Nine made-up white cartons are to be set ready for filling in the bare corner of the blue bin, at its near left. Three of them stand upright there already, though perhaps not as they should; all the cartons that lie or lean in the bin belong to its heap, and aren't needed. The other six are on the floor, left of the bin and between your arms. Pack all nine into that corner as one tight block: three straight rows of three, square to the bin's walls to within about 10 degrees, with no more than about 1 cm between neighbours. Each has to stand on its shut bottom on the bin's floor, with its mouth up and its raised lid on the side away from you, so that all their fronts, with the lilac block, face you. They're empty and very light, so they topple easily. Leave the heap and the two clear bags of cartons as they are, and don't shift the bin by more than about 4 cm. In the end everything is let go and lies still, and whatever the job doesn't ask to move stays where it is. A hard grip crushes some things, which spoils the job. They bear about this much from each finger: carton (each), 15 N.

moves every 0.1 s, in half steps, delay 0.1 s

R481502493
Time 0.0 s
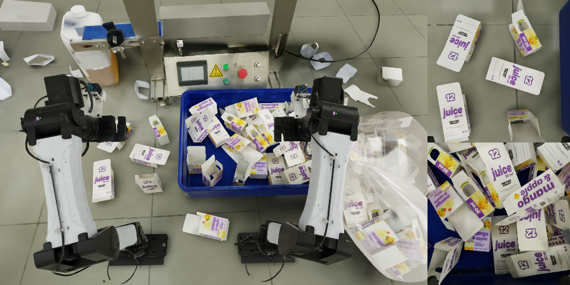C561 R559648343499590544600499504094 L426644337502589545600496504095

R465502487496500501500
R440502478496496499500
R425500471498496499500
R444498470
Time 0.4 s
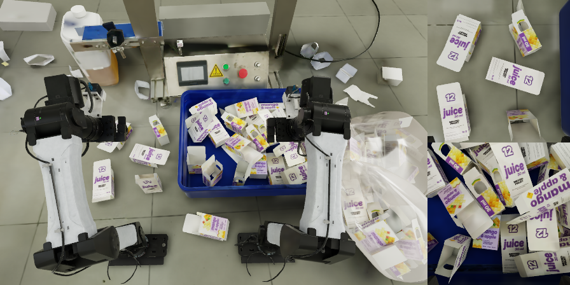C561 R552649342497590543600500508094 L426644337502589545600496504095

R445500468498500501500
R444502470498498499500
R437506470498496499500
R433504469498494499500
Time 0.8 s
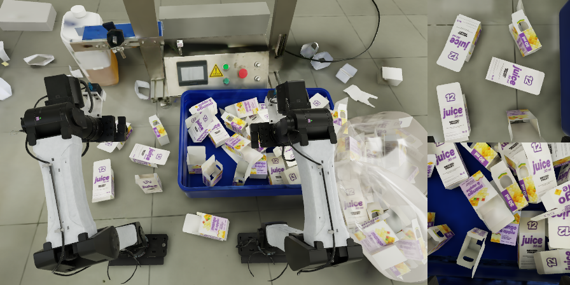C561 R540649339494591542599500515094 L426644337502589545600496504095

R435504469498494499500
R431504468499492498500
R430506466499492498500
R432506465499492498500
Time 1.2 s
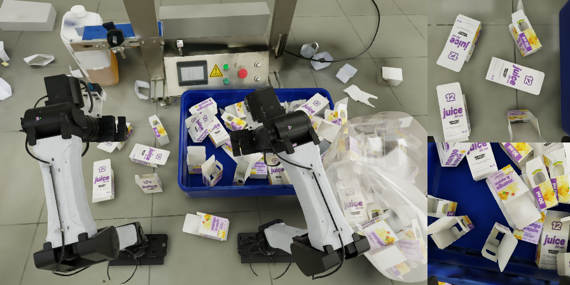C561 R526650334490591540597500525094 L426644337502589545600496504095

R437506470500492500500
R442506473499494498500
R452508478499496498500
R458510483499496496500
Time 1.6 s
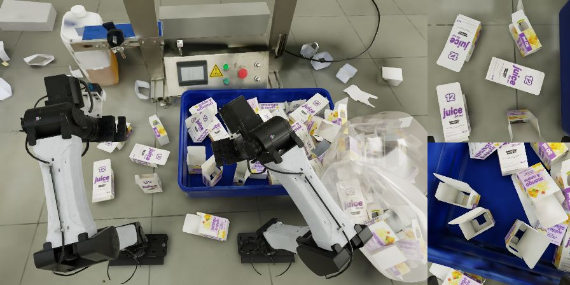C561 R513651328485591538594501534094 L426644337502589545600496504095

R468508488
R480504495501502498500
R485502498501502498500
R487500499503500497500
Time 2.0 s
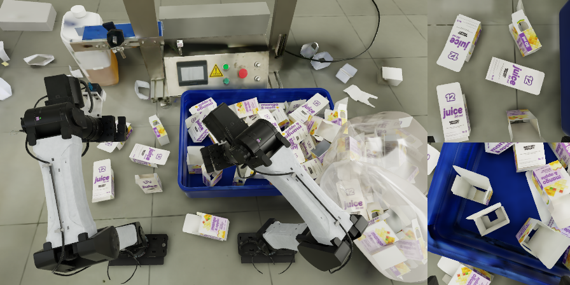C561 R507652325484592536593501538094 L426644337502589545600496504095

R485500498
R485500498503498497500
R485500498
R485498500504500499500
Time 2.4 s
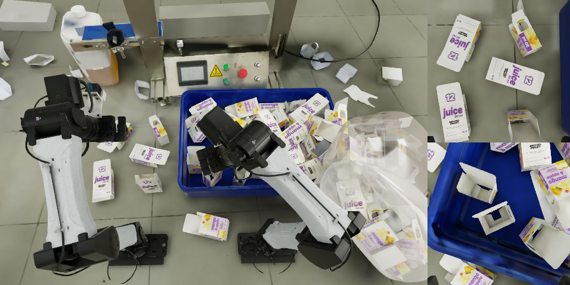C561 R505653324484592535592500540094 L426644337502589545600496504095

R485498500
R491496505
R495496505
R498494509
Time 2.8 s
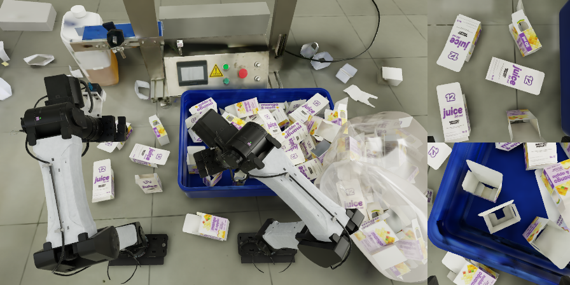C561 R503653323484592535591500541094 L426644337502589545600496504095

R498494509
R498494509
R498494509
R498494507
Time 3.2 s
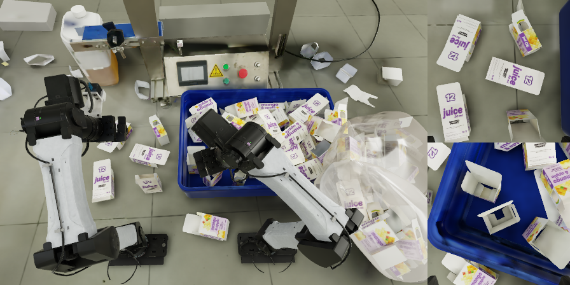C561 R503653323485592535592500540094 L426644337502589545600496504095

R497494505
R499494502
R499496502
hold
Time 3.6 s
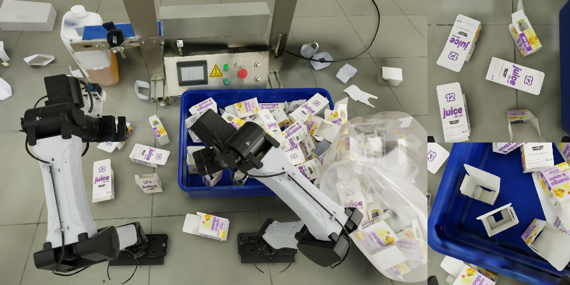C561 R502653324485592537592499539094 L426644337502589545600496504095

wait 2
R488506508502486501500
R476514517504474505500
R467532530505460505500
R464552535503452503500
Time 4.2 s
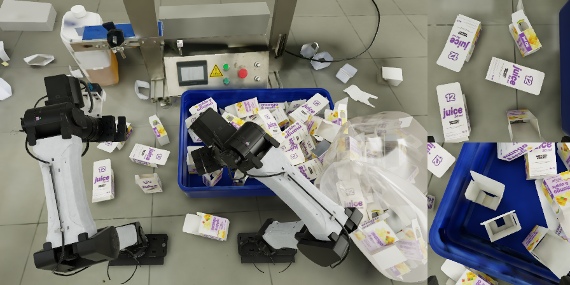C561 R500653326482591538590499544094 L426644337502589545600496504095

R463564540503446503500
R460568541503442503500
R466548528503454503500
R467554530501456504500
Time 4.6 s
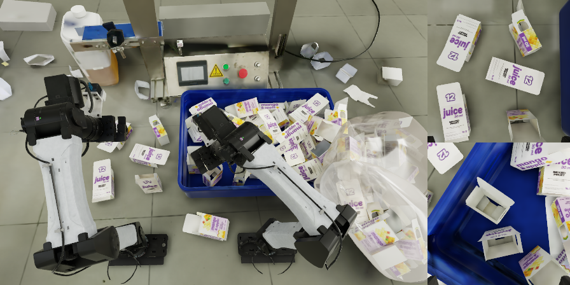C561 R497662332476591535579498561094 L426644337502589545600496504095

R470562534499458504500
R479560529497466503500
R485566515496478501500
R490560501497488503500
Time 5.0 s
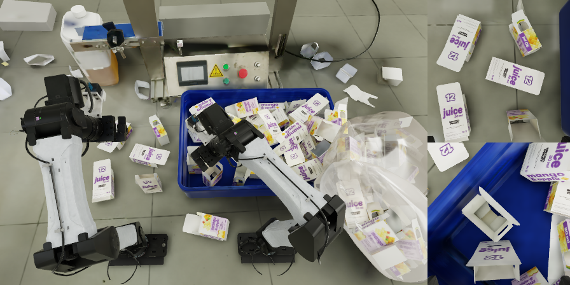C561 R495671337471591531569497572094 L426644337502589545600496504095

R496556493497494503500
R498546492497496503500
R496536495497496505500
R498532494497496505500
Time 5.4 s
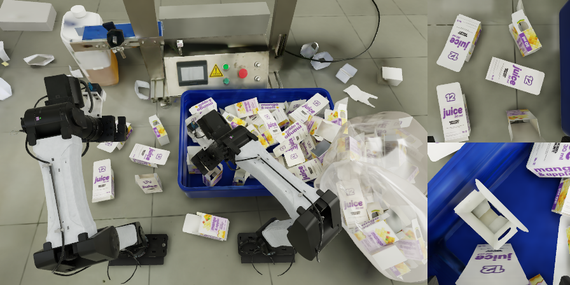C561 R495679337472592529568497573094 L426644337502589545600496504095

R498530492497496505500
R497524490497496505500
R499520488497496505500
R501520487497496503500
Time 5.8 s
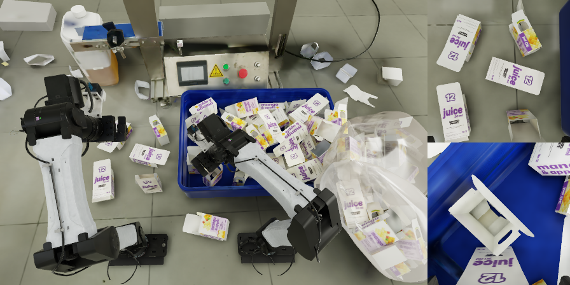C561 R494683338472592529568497573094 L426644337502589545600496504095

R502522485495496504500
R504522484495496504500
R502518487495496504500
R501512487497496503500
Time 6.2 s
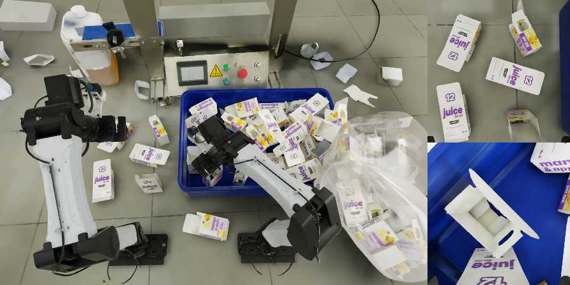C561 R495685337473592528568498573094 L426644337502589545600496504095

R499506488497496505500
R501508487497496503500
R502508487495496504500
R502508487495496504500
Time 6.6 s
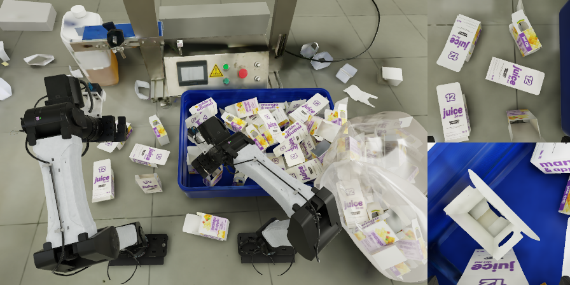C561 R495686337472592529568498573094 L426644337502589545600496504095

R502506487497496503500
R502502491
R501498496
hold
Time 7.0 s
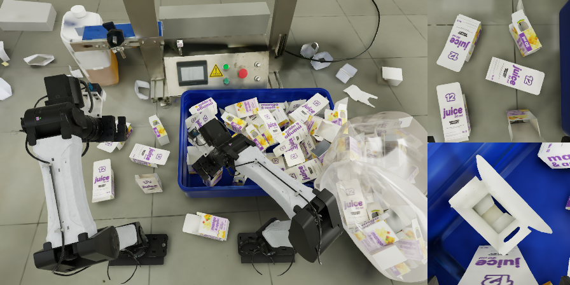C561 R495687335471592527567500575094 L426644337502589545600496504095

hold
hold
hold
R501500502500500500467
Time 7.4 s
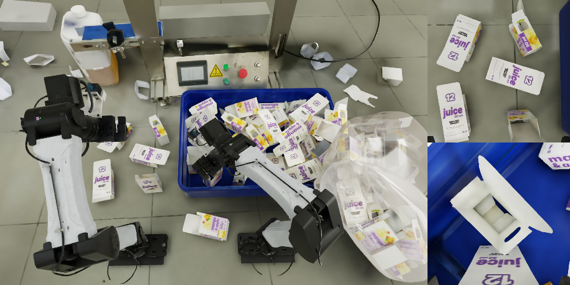C561 R495687335470592526566500575094 L426644337502589545600496504095

R501500502500500500467
R501500502500500500483
hold
hold
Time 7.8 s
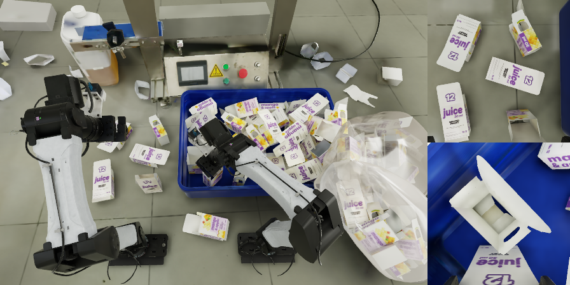C561 R495687336470592527566500575064 L426644337502589545600496504095

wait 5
R499496498498502499500
R501490498
R508484500498510499500
R513478502496516499500
R523472506496528501500
R531466508496536501500
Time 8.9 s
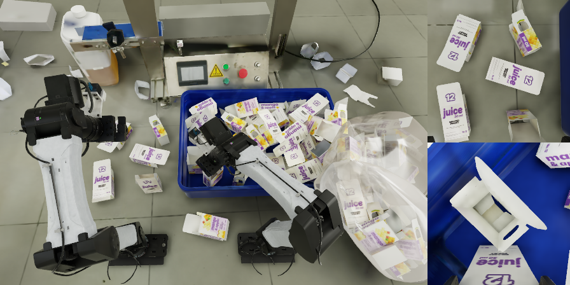C561 R495685336471592526568501573064 L426644337502589545600496504095

R538460510496544501500
R543452511496550501500
R544448516499554502500
R546452516499556502500
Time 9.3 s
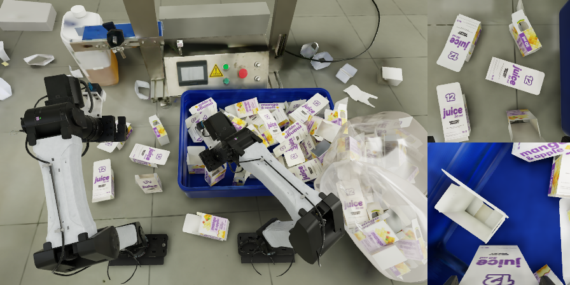C561 R499680338474592529581504559064 L426644337502589545600496504095

R545460518499556502500
R541466520499556502500
R537474519498552501500
R530482518498546501500
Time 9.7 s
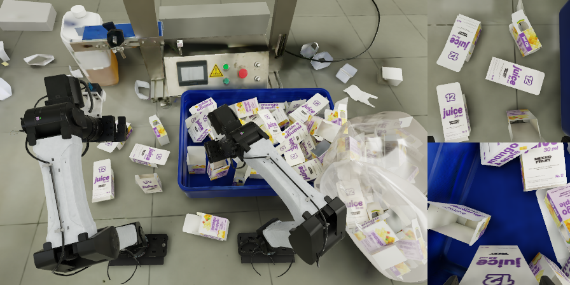C561 R505674341479591535592507538064 L426644337502589545600496504095

R527490515498540499500
R525498516498538499500
R524500518497536497500
R521500515497530497500
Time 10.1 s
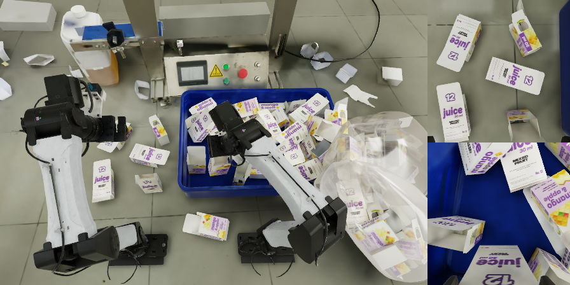C561 R507673343483591537597510521064 L426644337502589545600496504095

R516498514499524496500
R516498512499518496500
R513498509501514496500
R513498509500512494500
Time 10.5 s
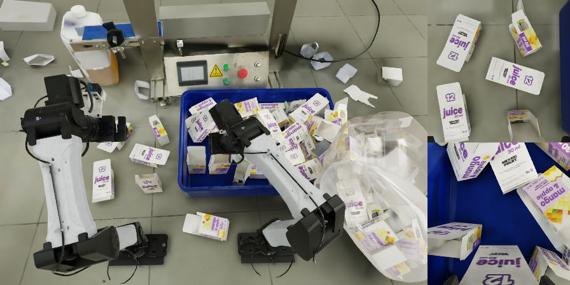C561 R509673345486592537599511512064 L426644337502589545600496504095

R510498505500508494500
R510498505500508494500
R508498506500506494500
R508498506500506494500
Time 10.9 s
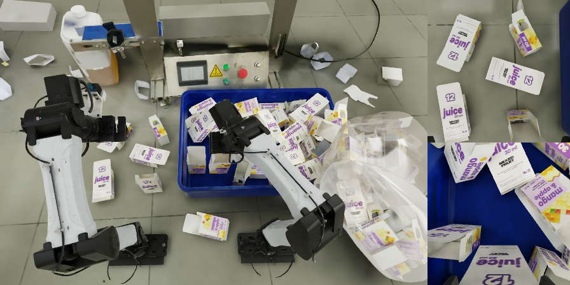C561 R509673345487592538599510510064 L426644337502589545600496504095

R507498504501504496500
R506500500
R504500499
hold
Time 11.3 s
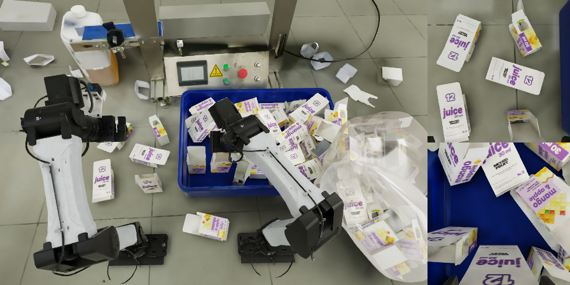C561 R510673346489592538599508508064 L426644337502589545600496504095

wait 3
R492506509502500501500
R486516516505502503500
R479530521
R476544524
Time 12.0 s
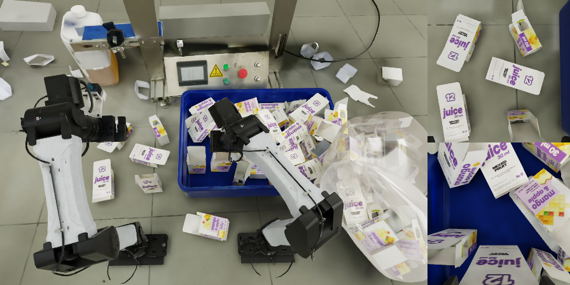C561 R510673347489591539599509507064 L426644337502589545600496504095

R480544516
R481542514500498500500
R483536513
R482536511
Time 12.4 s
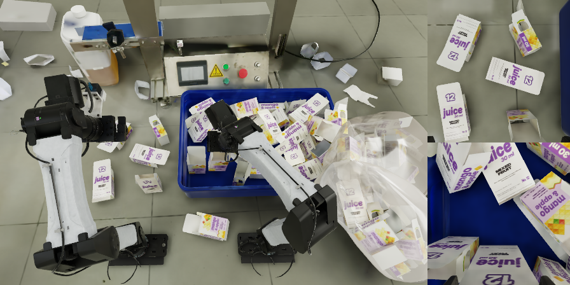C561 R508678349490591540599509506064 L426644337502589545600496504095

R484532509
R490530507498498499500
R491528507
R495532505
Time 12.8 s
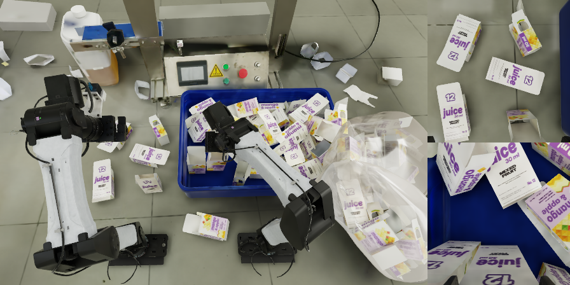C561 R506681350489591540599509507064 L426644337502589545600496504095

R497530505
R498528501
R499528498
R499524498
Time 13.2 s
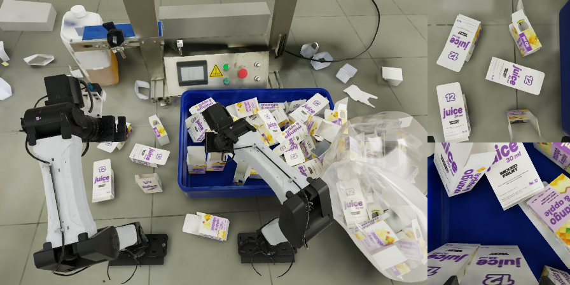C561 R506683351490591539599508507064 L426644337502589545600496504095

R501520498
R500514500
R499514498
R499514498
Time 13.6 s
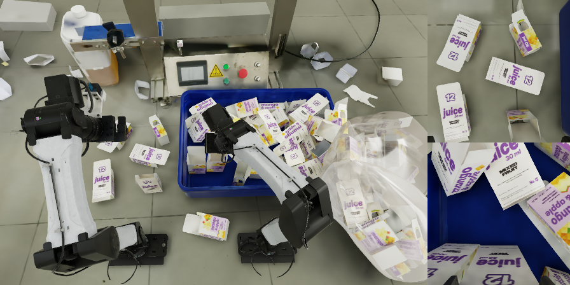C561 R506684351490591539599508507064 L426644337502589545600496504095

R499514498
R499512498
R498506499
R498504501
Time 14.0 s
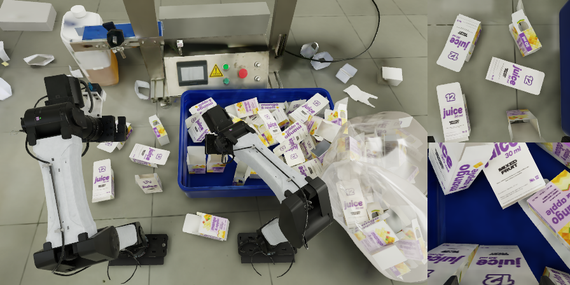C561 R506685351490592539599508507064 L426644337502589545600496504095

hold
hold
hold
hold
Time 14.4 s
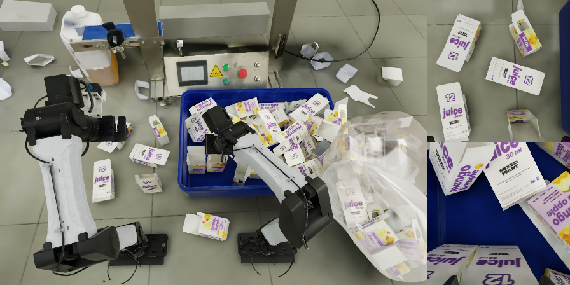C561 R506685351490591539599508507064 L426644337502589545600496504095

R499502498498500499506 L509502504500508500485
R499502498498500499506 L519504507500514500485
R500496494495500497500 L533508513500522500492
R504488491 L543512519500530500500
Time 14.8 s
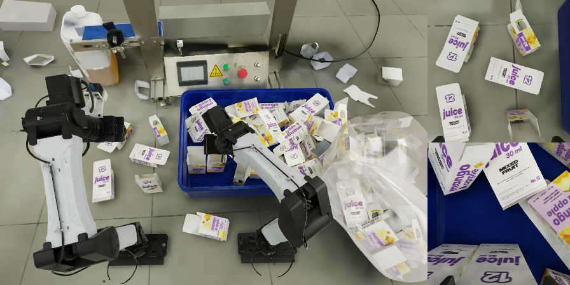C561 R506686351490592539599508507069 L427644337503589545600496501080

R501472489495502497500 L552516523499536498500
R497456490495502497500 L556516528499540498500
R496434493498500499500 L565518529499542498500
R497426490 L569518530501546498500
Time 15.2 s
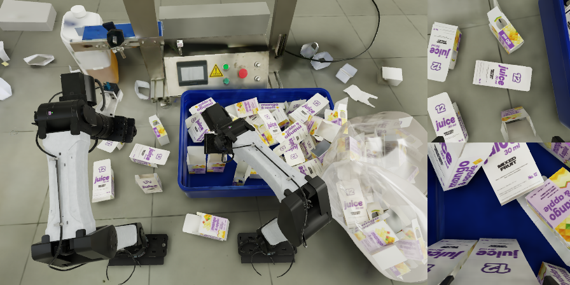C561 R506683350491593537599507508069 L434647340510590542599497484080

R502430477497492497500 L575518529501548498500
R500436465496486495500 L577518528501548496500
R503450445494478493500 L582520526501550496500
R504452432496472495500 L584522526503552495500
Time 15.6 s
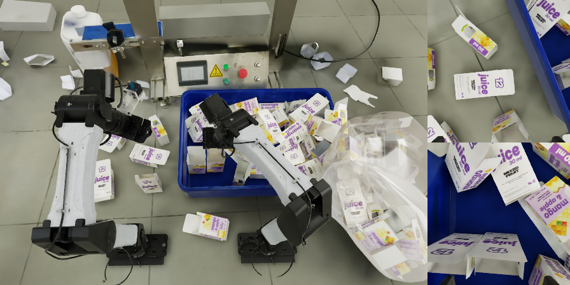C561 R505673349491593536599506511069 L445650343519591537592496461080

R504454418499466496500 L588520523503552495500
R503454410501460498500 L591520520503552495500
R505468401499456496500 L594522517503552495500
R510488397496456493500 L596520516503554495500
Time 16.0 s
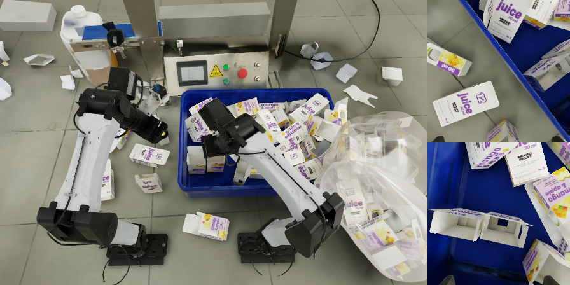C561 R504667338486593535596504528069 L458654346528591529579495439080

R510498424496468493500 L568510512505538495500
R510504424496468495500 L567508510505536495500
R510506420496464495500 L577504507506540492500
R509504431497470497500 L565500509504534493500
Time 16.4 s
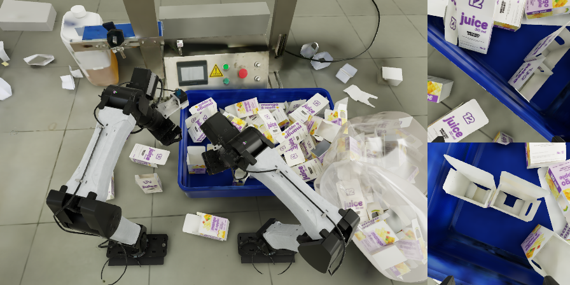C561 R505667327483594531589501545069 L468658347533592522565494424080

R509504429498466499500 L576504505504536493500
R508510427498464499500 L579504500504538493500
R508512433497468497500 L570500499504532493500
R506512434497466497500 L579502494504536493500
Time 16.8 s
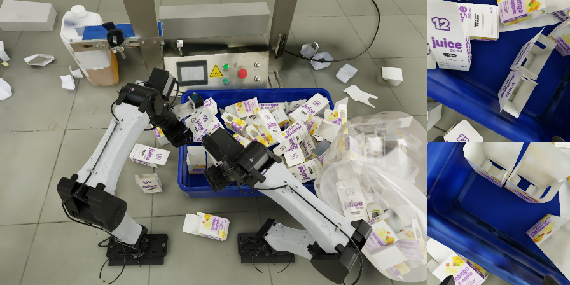C561 R505669316479594527580500560069 L479661347537592515550494414080

R504516434498464499500 L583502491504536493500
R506520440497468497500 L574500491504532493500
R506522440498466499500 L581502485502534493500
R502522443498464499500 L582504483502536493500
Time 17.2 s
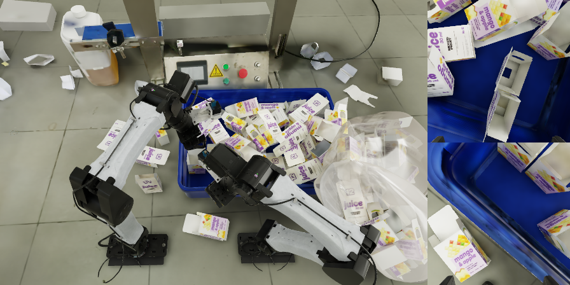C561 R505672307477595523569499572069 L490663345539592509534494406080

R502524448498466499500 L577502484502534493500
R498524451498466501500 L581504477502534491500
R497530453498464501500 L584506474502536491500
R496526457499468502500 L576502476502532491500
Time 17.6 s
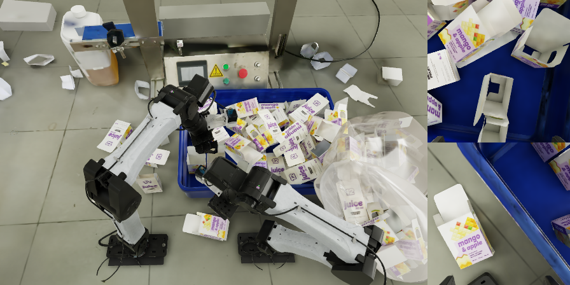C561 R505677299476596517555499583069 L501665342540592502518495402080

R493530460499466502500 L582504473502532491500
R491534463501466502500 L581506471502534491500
R493532469501470502500 L570504476502528493500
R493534469499470502500 L573504473500530492500
